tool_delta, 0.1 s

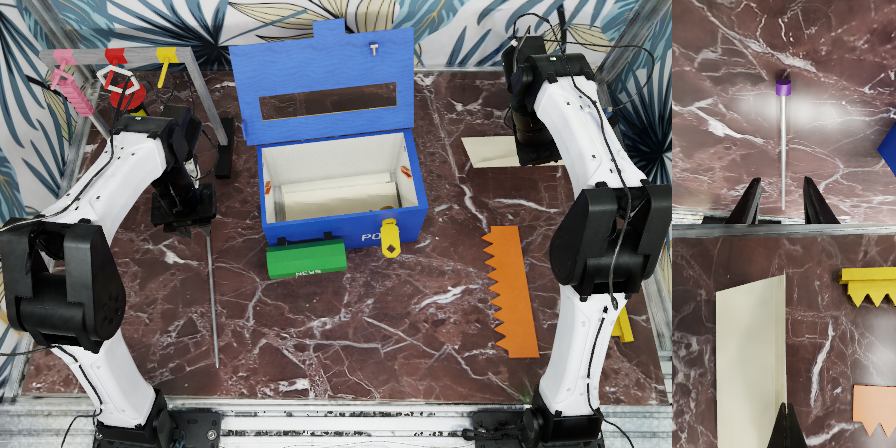R 348 748 456, 40 91 8, 2 7 -100, 1. L -260 787 329, 2 99 -16, 99 0 16, 33. Camera 867, -2 92 40, 100 2 0

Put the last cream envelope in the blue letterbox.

R503497493502500501499 L500500500500500500501
